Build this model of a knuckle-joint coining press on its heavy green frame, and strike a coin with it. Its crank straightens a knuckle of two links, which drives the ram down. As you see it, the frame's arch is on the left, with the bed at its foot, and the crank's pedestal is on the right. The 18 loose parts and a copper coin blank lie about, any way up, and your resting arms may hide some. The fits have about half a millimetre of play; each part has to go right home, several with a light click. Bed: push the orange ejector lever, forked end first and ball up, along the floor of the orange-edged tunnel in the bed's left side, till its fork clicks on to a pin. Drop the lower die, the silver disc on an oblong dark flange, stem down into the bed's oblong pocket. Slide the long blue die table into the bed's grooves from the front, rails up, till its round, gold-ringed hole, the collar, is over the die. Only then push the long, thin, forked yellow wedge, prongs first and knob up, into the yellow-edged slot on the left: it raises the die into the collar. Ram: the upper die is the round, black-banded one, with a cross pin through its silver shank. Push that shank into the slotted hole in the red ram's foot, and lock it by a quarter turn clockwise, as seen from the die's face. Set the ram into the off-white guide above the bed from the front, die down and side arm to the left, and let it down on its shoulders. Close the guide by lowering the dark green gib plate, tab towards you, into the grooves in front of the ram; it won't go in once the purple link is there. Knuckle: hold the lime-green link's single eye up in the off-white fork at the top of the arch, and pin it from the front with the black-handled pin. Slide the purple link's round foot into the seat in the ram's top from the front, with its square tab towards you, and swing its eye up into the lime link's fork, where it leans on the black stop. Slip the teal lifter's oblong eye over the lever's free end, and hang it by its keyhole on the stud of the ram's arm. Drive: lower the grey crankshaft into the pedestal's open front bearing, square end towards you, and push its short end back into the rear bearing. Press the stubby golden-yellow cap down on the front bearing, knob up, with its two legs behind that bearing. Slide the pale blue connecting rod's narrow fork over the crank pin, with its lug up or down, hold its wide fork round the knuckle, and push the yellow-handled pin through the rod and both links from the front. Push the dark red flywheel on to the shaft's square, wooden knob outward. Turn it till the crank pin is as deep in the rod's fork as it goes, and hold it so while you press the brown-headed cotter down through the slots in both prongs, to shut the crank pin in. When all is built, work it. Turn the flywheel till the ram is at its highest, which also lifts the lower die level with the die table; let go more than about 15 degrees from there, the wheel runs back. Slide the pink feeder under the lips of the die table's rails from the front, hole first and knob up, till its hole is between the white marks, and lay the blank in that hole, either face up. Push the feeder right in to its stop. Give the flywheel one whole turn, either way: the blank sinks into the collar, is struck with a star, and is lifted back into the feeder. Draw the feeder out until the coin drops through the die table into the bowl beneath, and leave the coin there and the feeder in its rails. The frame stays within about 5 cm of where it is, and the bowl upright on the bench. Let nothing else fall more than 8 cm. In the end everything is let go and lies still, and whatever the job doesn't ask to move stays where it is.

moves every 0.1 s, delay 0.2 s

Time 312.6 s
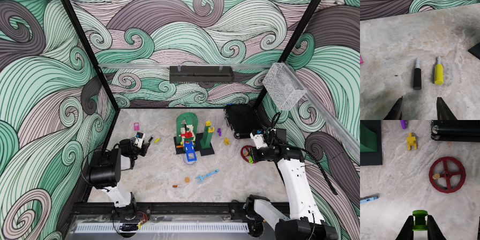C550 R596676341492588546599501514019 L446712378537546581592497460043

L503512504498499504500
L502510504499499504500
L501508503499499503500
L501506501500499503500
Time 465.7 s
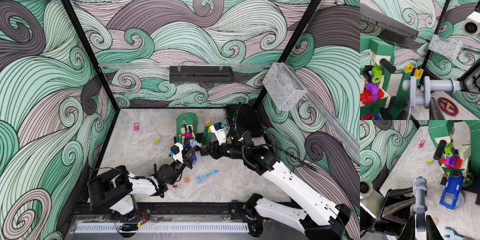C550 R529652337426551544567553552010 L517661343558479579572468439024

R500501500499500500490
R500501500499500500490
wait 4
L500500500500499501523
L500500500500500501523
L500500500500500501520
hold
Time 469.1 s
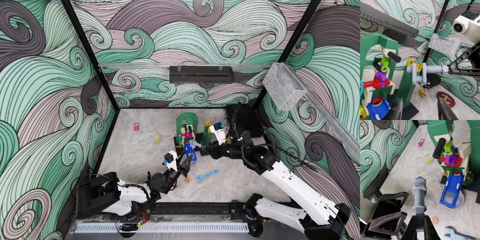C550 R529652337426552543567553551011 L511663333558480579573469439045

hold
hold
hold
hold
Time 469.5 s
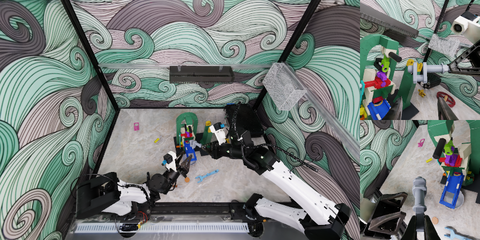C550 R529652337426552543567553552011 L510663333558479579572469439045

hold
R506497500503504497490 L494503498498498502500
R513495501506508495490 L487504496496497504500
R519493504510514492490 L483505504494495508500
R523495506512519489490 L482509514492493512500
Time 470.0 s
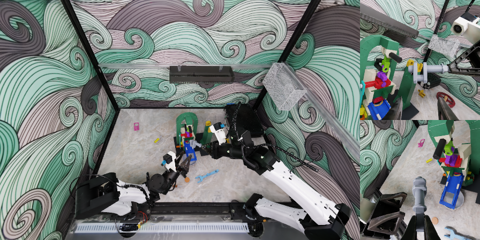C550 R529651337427551545568552552011 L509662332557479579573468439045

R525498510513522487490 L484516522489492516500
R528499515514525486490 L485519525487492518500
R531498517514527487490 L484516524486494517500
R532496516515528488490 L482515522485495517500
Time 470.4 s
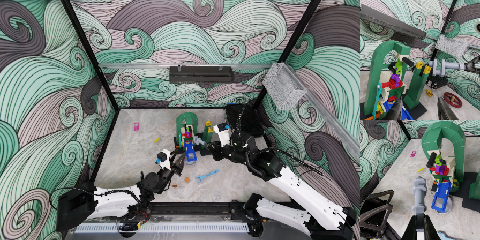C550 R533647337438548562578539549010 L501660336551487585580471447045

R533495515516528489490 L478516520483496517500
R533495515516528490490 L475517517481496517500
R530498516515526491490 L471519514480497517500
R526501515513523491490 L468521512478497518500
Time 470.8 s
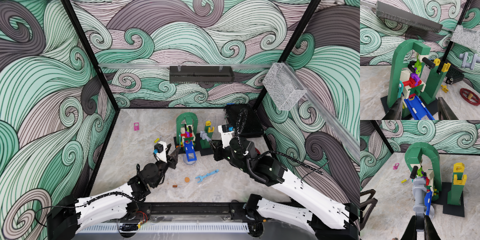C550 R539643340456541580590524537010 L492660343544502590587476457045

R521504514511520492490 L466524512475498519500
R517506512509516492490 L465525511473500519500
R513509510507514492490 L464527510472501519500
R510511509505511492490 L464528508471503519500
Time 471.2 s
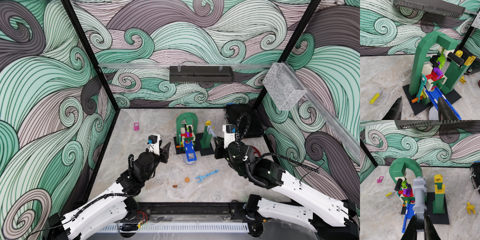C550 R544641343471532590596516524010 L480661349535523591593483468045

R507511506503509493490 L479526502477505514500
R507512506503508493490 L478525497478505512500
R506514505503507493490 L474523493478504510500
R505514505502507493490 L472512496482502508500
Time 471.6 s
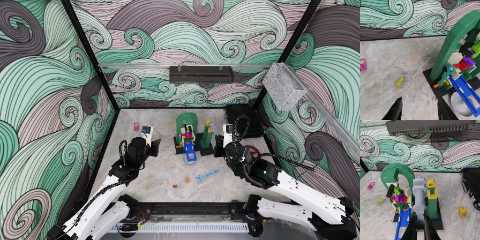C550 R545641344478529593597512519010 L469668353528549583596490473045

R505515504502507493490 L469509493483500507500
R504514504502507493490 L469512487481501507500
R505514503502506493490 L469513485482500507500
R505515503502506493490 L465513484481499508500
